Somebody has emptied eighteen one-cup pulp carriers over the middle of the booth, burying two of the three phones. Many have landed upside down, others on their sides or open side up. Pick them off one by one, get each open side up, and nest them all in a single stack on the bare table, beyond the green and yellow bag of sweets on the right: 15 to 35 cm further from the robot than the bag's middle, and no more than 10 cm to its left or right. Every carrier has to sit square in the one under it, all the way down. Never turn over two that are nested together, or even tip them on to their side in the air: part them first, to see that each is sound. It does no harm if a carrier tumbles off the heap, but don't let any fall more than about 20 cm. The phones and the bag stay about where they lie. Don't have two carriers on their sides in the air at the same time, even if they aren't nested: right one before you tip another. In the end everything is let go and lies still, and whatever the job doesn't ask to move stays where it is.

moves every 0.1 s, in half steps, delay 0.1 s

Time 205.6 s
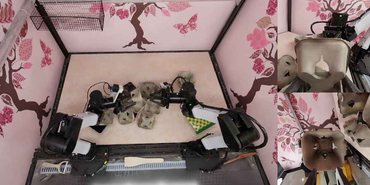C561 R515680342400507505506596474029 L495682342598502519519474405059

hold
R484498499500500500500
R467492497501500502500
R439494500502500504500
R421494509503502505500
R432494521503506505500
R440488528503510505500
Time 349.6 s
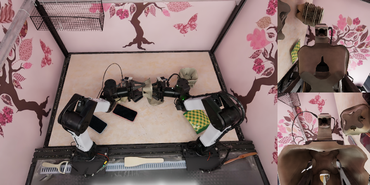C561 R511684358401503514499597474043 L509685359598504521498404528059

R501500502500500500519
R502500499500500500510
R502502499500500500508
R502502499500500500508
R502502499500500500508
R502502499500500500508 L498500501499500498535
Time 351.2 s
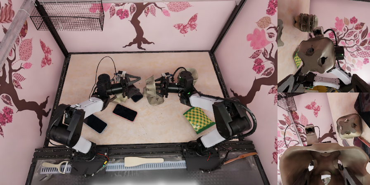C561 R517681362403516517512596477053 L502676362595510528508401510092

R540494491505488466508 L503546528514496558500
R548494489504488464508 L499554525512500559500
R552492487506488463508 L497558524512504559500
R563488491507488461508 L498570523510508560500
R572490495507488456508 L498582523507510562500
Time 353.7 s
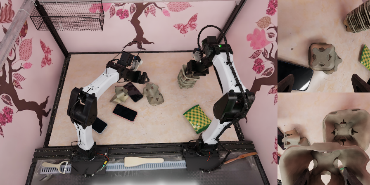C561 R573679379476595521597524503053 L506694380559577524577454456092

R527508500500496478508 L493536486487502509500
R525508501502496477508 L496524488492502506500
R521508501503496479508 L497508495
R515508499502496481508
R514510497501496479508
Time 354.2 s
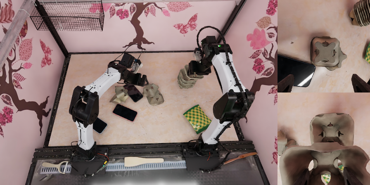C561 R578680381489597523599510505053 L505699377556581518579455458092

R515514495501496479508 L501496502
R511514490499496485508 L501496502
R508508489497498490508
R503500489497498495508
R501498488499498498508
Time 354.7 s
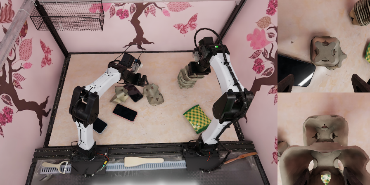C561 R580682382497597523600501507053 L505699377556581518579455458092

R499498489499498498508
R498498487497498499508
R498498487497498499508
R499498489498500501508
R499498489498500501508
R499498489498500501508
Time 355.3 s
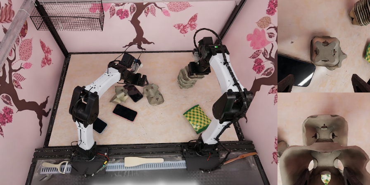C561 R580682381498597523600500507053 L505699377556581518579455458092

R501494493500500500508
R500494496500500500508
R499496498500500500508
R500500500500500500508
R499500503500500500508
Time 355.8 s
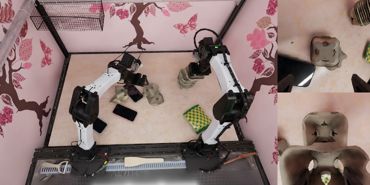C561 R580681380498597522600501507053 L505699377556581518579455458092

R499500503500500500508
R499504516501500502508 L508508503497502499500
R497510529501500502508 L517520503493504499500
R496526554501500502508 L535542507487510497500
R495540574501500502508 L547566503481514498500
R496546567499500503508 L540570495479514499500
R498552553501500502508 L535566489479512499500
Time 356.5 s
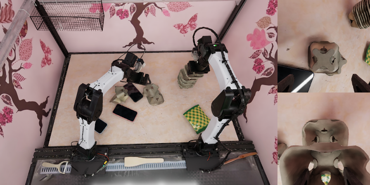C561 R580684385498598522600501507053 L510703381557581515577454456092

R498546539503500501508 L529550487486510498500
R498544535504500503508 L531540491489508497500
R499550525499500503508 L526538489490506498500
R498554519496500502508 L523534493492506497500
R499552516496500502508 L520530494492504497500
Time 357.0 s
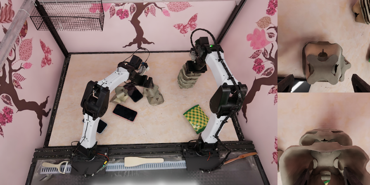C561 R580689390498597524600501507053 L515711380557582509576452456092

R498550514498500501508 L516528496494502496500
R498548514498500501508 L516528496494502496500
R500544513498500501508 L515528495492502497500
R498538514499500503508 L514532493492502497500
R500538513499500503508 L513532491490502498500
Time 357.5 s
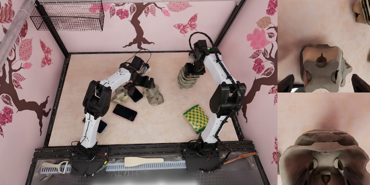C561 R580694390498597523600501507053 L517713380557581509575452455092

R499534512498500501508 L512526492492500497495
R499530512498500501508 L509522491492500497495
R499524512498500501508 L507520492493502499494
R500526509498500501508 L503520489493502499494
R499526507496500502508 L502522490491502500494
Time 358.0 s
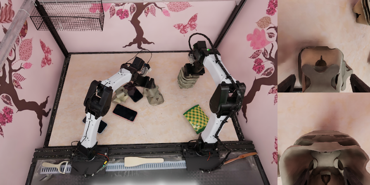C561 R580695391498597524600500507053 L518714381558581509575451455086

R499526507496500502508 L502518490493502499494
R499522507496500502508 L503514492493502499494
R500516504498500501508 L502506495496500500494
R499508503499500503508 L500500496498500501494
R500502500501500502508 L499498498500500500494
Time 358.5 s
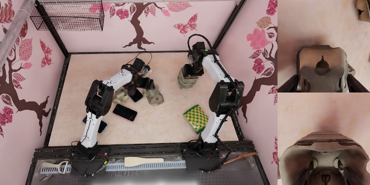C561 R580699391498597523600501507054 L518717380558581506575450456076

R500500500501500502508 L499498498500500500494
R500500500500500500508 L497498499500500500494
R499498498500500500508 L497498499500500500494
R499496498500500500508 L497498499500500500494
R500498500500500500508 L497498499500500500494
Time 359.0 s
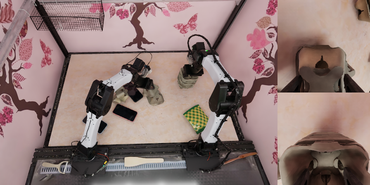C561 R579699392497597523600501508054 L519717380558581506574450456065

R502498499500500500508 L497498499500500500494
R500498500500500500508 L497498499500500500495
R499498498500500500508 L499498498500500500495
R499498498500500500508 L499498498500500500507
R500498500500500500508
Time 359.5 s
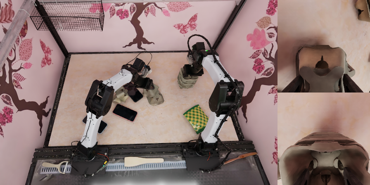C561 R579699392497597523600501508054 L519717380558581506574450456064

R502498499500500500508
R500498500500500500508
R500498500500500500495
R499498498500500500495
R500498500500500500494
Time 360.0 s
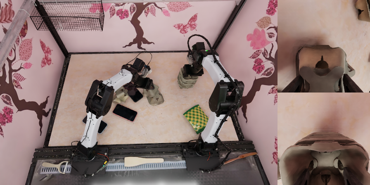C561 R579699392497597523600501508052 L519717380558581505574450456064

R500498500500500500494
R500498500500500500494
R500498500500500500494
R500500500 L500500500
hold
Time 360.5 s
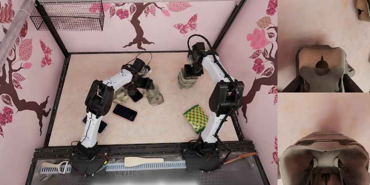C561 R579699391497597523600501508042 L519717379558581505574450456064

hold
hold
R500484500 L498488501
R500466500 L496478502
R496436500498500505500 L493448504499498498500
R491416500498500510500 L490418503498498496500
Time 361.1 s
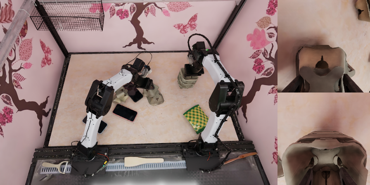C561 R579696391497597523600501508041 L519717379558581505575450456064

R478432493492502520500 L487390505496492488500
R471464479485502528500 L484370508498486479500
R468494473480502531500 L484376508499482476500
R456498471476504537500 L480382506493478470500
R441488476479504542500 L475394499490474467500
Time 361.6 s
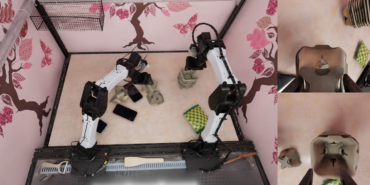C561 R575683391485596522599514508041 L516701379563577506573443463064

R443484482485504537500 L477420498487478471500
R431482479485506541500 L471422501490476467500
R420482476484506544500 L471420506493474463500
R430484482486506539500 L476432506495478469500
R418482479486504539500 L473428509498478465500
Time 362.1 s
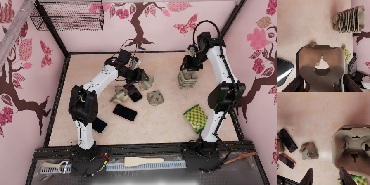C561 R565680388464592515593536503041 L508689376574567510568429482064

R409482477485504541500 L472428512500478464500
R416484476486502539500 L471440508499480467500
R410484474487504540495 L467440510499478467500
R409478475490504541495 L465440511500478464500
R411470476494504541494 L468446507501480466500
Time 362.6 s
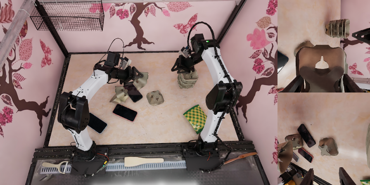C561 R551680384446584507584554497038 L501683374582555517556418497064

R406460478495504543494 L465446511500478464500
R403456478497506547494 L463448512501478463500
R410460481498506544495 L465452511502478465500
R407462480496504545500 L465454511502478465500
R404460484497504547500 L463454512501476463500
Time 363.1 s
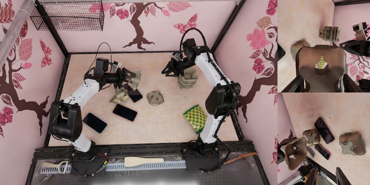C561 R535679379430571504570570490029 L492680372586542527540409512064

R414462486498504544500 L469456514503480467500
R411462485497504547500 L465458515504476464500
R408458486497504551500 L465460515504474460500
R428458492501504542500 L473462514506480468500
R429456493501502542500 L475464517506478468500
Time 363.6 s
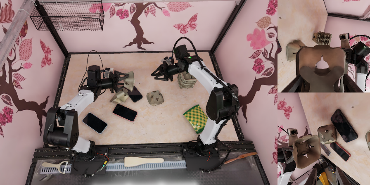C561 R519680375416554502553583481029 L484682371588529539520405526064

R433454496503504546500 L476466519507474465500
R432458490501502547500 L477488516508476467500
R431458488502502548500 L479500520509476473500
R439452495505502549500 L486484530515482481500
R447450498507502548500 L490478532514486488500
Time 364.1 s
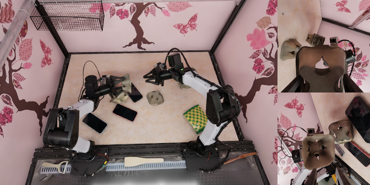C561 R507682373407536502534590472029 L481685369586517547500406533064

R457454499508502546500 L490472530515490495500
R464462500510500542500 L491476527514490497500
R472474498508500534500 L490482525513492498500
R480488501508498525500 L492484524511492499500
R486492498509498518500 L493488522508494498500
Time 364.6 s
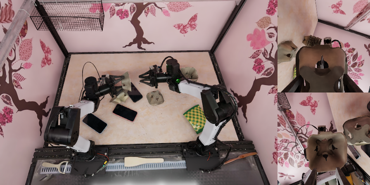C561 R501680372401516505514594470029 L480684370585512551496405530064

R490496498509498513500 L495490516506496499500
R493504495508498512500 L497488513506498499500
R492510493505498511500 L499488507
R492512493505498509500 L502492504
R492506493505498506500
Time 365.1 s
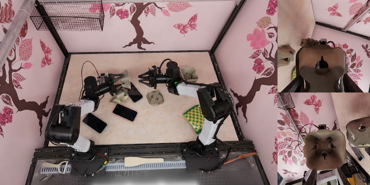C561 R500681373401510505508595470029 L480682373584510553495404526064

R495498494507498505500
R495496496507498505500
R495498496507498505500
R495500496506498504500
R497502495
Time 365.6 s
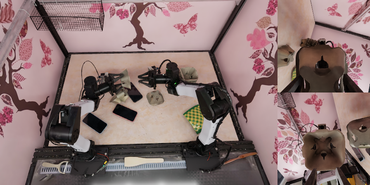C561 R500681373400509505507596471029 L480682373584510553495404526064

R498502496
hold
hold
hold
hold
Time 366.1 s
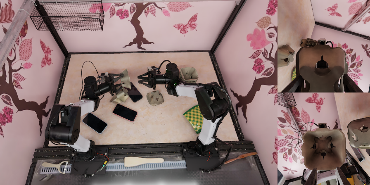C561 R499681372400507505506596473029 L480682373584510553495404526064

R484498499501500502500
R466494499502498504500
R440494501
R420488510504500507500
R433476518506504508500
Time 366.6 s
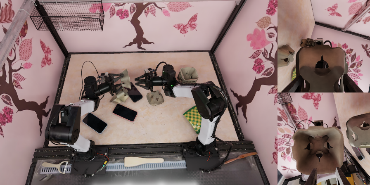C561 R493684369400507500507596472029 L480682373584510553495404526064

R442474523506508508500
R448476526505510504500
R459476530506510504500
R467478524505510504500
R484482522504510503515
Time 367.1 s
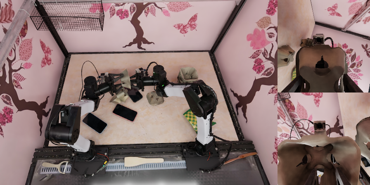C561 R482683369400505499505596474029 L480682373584510553495404526064

R494484523501508502515
R496484522503508501509
R497488520501508502500 L500492500
R497488520500508500500 L500492500
R497488520500508500500 L500492500
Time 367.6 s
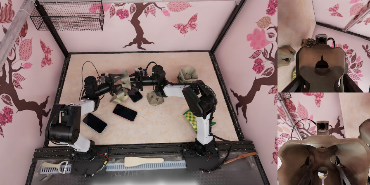C561 R481683370400505500505597474043 L480683373584511553495404527064

R497488517 L500494500
R498492510 L501494497
R500498504500502500519 L501496497
R501500502500500500519 L499496498
R501498502500500500510 L499496498
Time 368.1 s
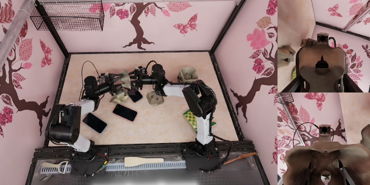C561 R480682372400505503504597474052 L480683373584511553495404527063

R501498502500500500508
R501498502500500500508
R500498500500500500508
R500498500501500502508 L499498498500500500530
R500498500501500502508 L499498498500500500530
R508498503502500499508 L485496492501500502518
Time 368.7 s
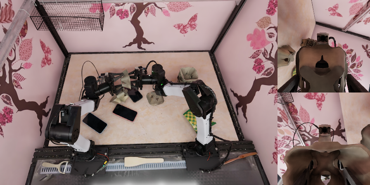C561 R480682372400505503504596474053 L480683373584510553495404527084

R515498503502498499508 L470496486
R529494503504498491508 L458498479499498507500
R539488505508498485508 L454508472496498513500
R545478500511496477508 L471522474491498513500
R546458492516494474508 L486532480488500511500
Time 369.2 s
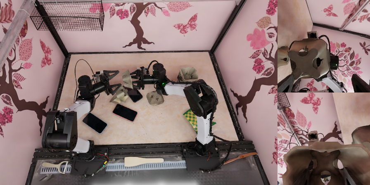C561 R484685374401512505510595471053 L473677371583509554497402520092

R551448485519490472508 L508540485484498522500
R556456483518490469508 L518540486485496532500
R566474480513490464508 L532528488490492546500
R574486478510490461508 L542522490493490553500
R585490477509490460508 L546538490492486558500
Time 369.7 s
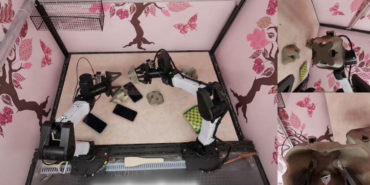C561 R493678377404529506527594481053 L478676368582521554511403521092

R595490479509490457508 L544558489487482563500
R603488477509492457508 L542568490487480563500
R605488473509492457508 L537564493489480562500
R589492468506490463508 L520554499492480554500
R589492468507490465508 L517554503492480551500
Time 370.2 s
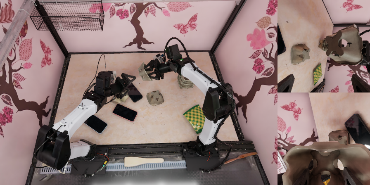C561 R510676380414551507550586487053 L493678363571544555540411520092

R592492469507490465508 L521562501492480551500
R595494471505492466508 L524564499492482551500
R599494474506492463508 L529562496494484550500
R599496474506492463508 L527558500496484549500
R596498473504490464508 L527556500497482551500
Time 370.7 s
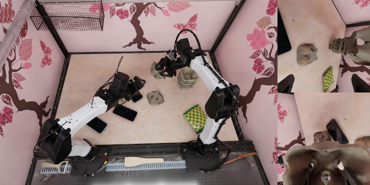C561 R527674380427567510567574493053 L503683360557559557559422522092

R599504474503490462508 L527556495497482551500
R600506476501492462508 L525558496498482553500
R596512476499492462508 L520558494497482551500
R596516478499492462508 L518562495498480553500
R597522480498492461508 L517562494497480555500
